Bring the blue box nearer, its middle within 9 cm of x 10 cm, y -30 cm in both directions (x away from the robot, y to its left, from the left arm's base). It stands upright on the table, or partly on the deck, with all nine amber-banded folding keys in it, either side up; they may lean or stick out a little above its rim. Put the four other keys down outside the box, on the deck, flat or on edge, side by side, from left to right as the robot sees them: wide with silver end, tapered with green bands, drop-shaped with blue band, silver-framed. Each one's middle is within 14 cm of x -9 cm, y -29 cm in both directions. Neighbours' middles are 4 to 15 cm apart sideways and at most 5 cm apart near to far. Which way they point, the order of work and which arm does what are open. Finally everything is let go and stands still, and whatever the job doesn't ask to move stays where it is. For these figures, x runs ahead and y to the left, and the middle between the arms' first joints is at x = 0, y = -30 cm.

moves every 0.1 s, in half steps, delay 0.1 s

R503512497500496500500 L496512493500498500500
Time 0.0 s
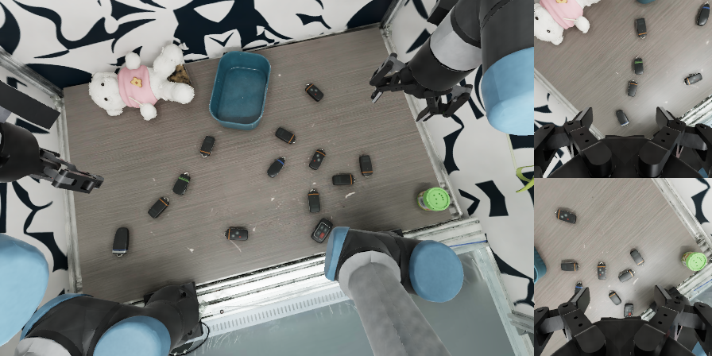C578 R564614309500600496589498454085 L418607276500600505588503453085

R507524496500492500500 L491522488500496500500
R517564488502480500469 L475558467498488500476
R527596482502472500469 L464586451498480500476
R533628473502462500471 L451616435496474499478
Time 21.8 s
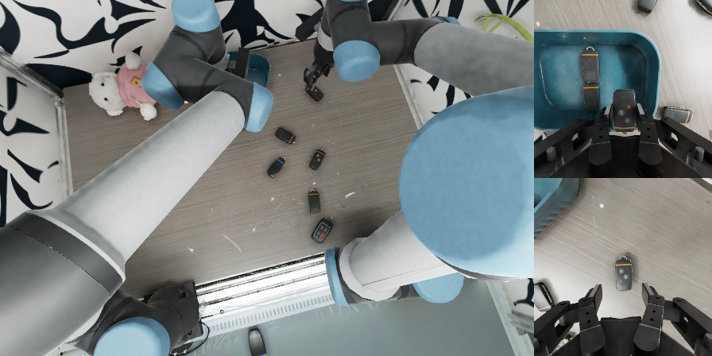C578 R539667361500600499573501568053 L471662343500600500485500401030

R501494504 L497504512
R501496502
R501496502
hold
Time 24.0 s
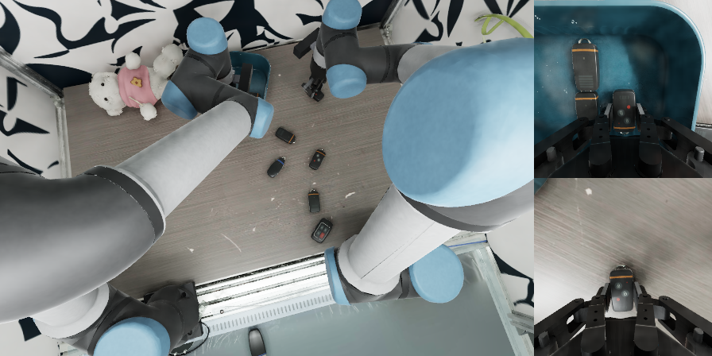C578 R540683361500600500574500567030 L471680346500600500485500401033

hold
hold
hold
hold
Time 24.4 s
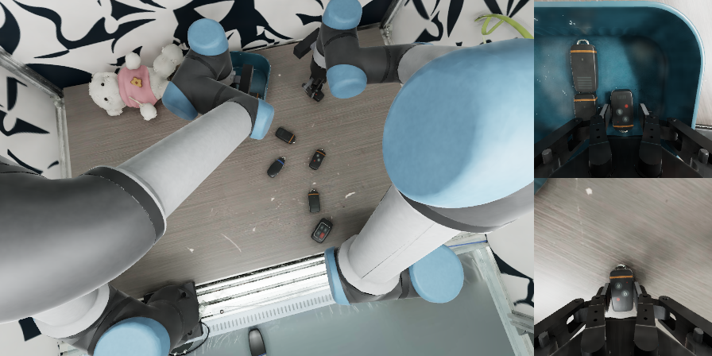C578 R540683361500600500574500567030 L471681345500600500485500401040

R498480500 L500478500
R498458501500504500490 L499458498500498500500
R483418504500524500490 L491420484500478500500
R470394505500544500490 L484400472500460500500
R449392509500572498490 L474404453500432500514
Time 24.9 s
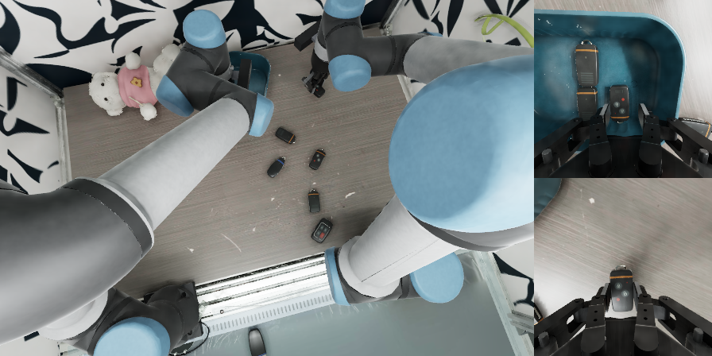C578 R538674361500600500579500561030 L470672343500600499492499400040

R440410511500586498490 L467428441500418500514
R429446512500598500490 L461464429502404500513
R429470512502600500490 L461486429502404500500
R427492512502602500490 L459508429502404500500
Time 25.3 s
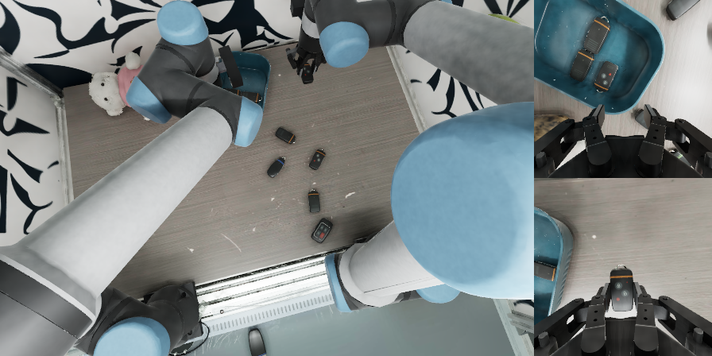C578 R528659363500600500599500511030 L465661332499600500542500409054

R429498512500602500490 L461514429500404498500
R429502512500602500490 L462518434500410498500
R429502512500600500490 L465520438500416500500
R427508512500600500490 L475514457500440500500
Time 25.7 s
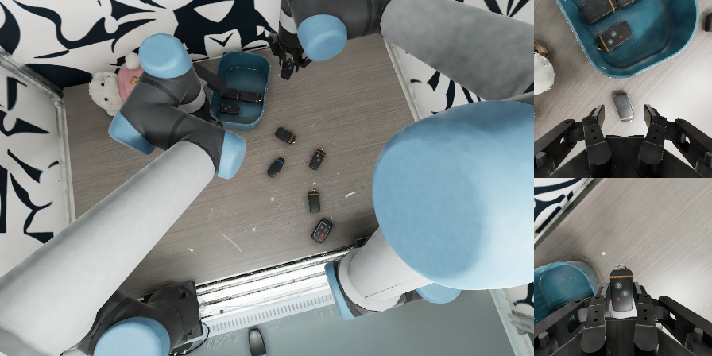C578 R515658366500600500586500449030 L458664319500600499586500448054

R430510510498600500490 L482510471502460500500
R430516510498602500490 L494502490502486499500
R428518510498602500490 L497500497502494500500
R432524511500596500490
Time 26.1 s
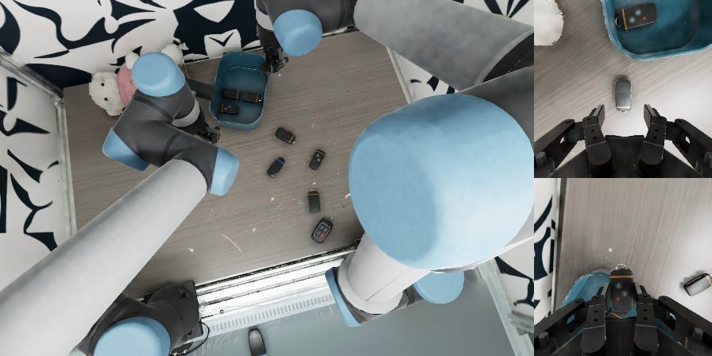C578 R502659368500600500538500407030 L455666314500600500595500470054

R436524510500588500490
R455520506500562500490
R470514503500540500490
R487510501500514500490
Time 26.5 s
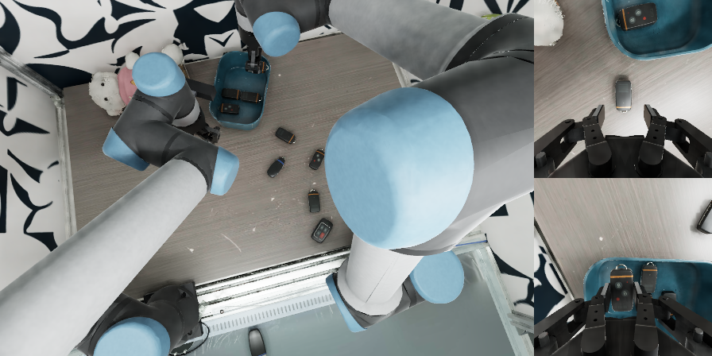C578 R493662369500600500489500401030 L455666314499600500595501470054

R492508500500506500490
R498506500
R498504500
R498504500
R498504500
hold
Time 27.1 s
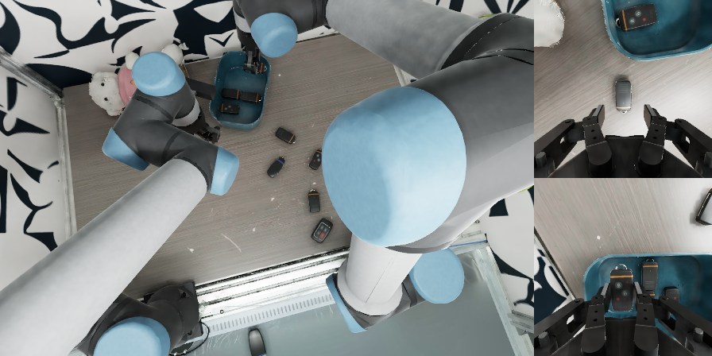C578 R492663370500600500485500401030 L455666315499600500595501470054

hold
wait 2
R497508497 L498520500
R495516497500502500490 L497538497498498500500
R495540495 L497566495
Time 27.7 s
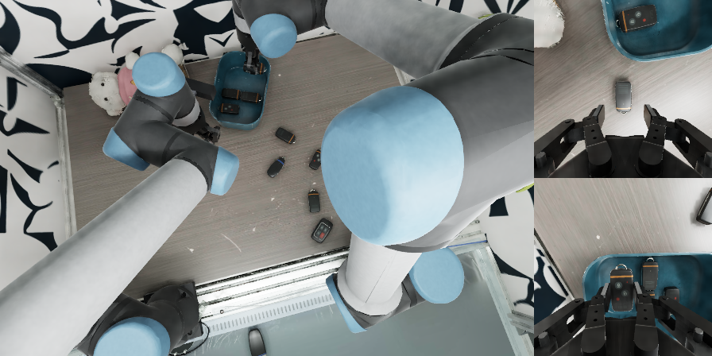C578 R491664370500600500484500401030 L455667315500600500595500470054

R497560495 L497578495498496500500
R499570494 L497576495
R501566496 L497564495
R501552496 L497542493
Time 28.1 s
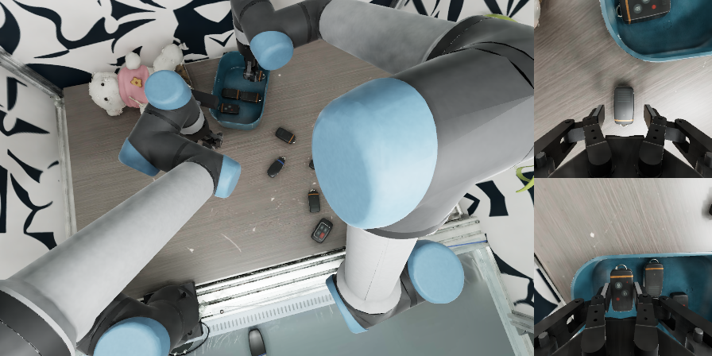C578 R490673369500600501484501401030 L455679315500600501596500471054

R501544496 L497530493
R503528497 L497514493498500501460
R503520497 L497510493498500501460
R503508497 L497504493498500501460
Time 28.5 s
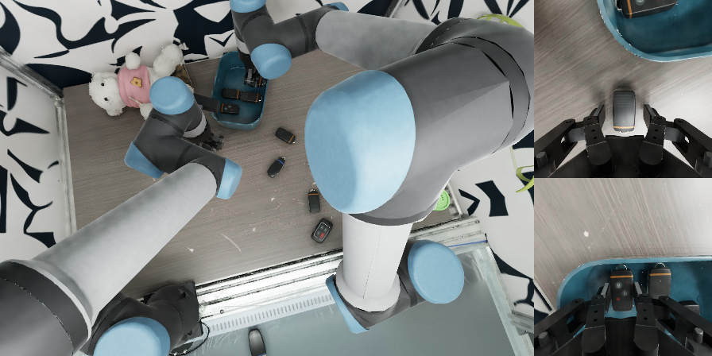C578 R490680369500600501484501401030 L455683315500600500596500472044

R503506497 L499500496500500500464
R503504497498500500514 L499500496500500500470
R503504497498500500510 L499502496500500500470
R503502497498500500510 L499504496498500501470
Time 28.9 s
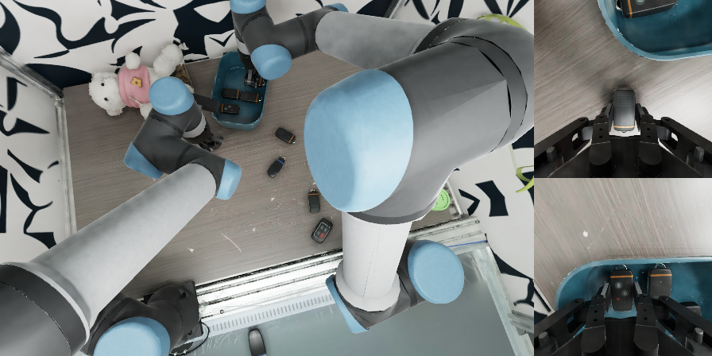C578 R490681369500600500484500401033 L455682315500600501596500472030

L499504496
L499504498
hold
hold
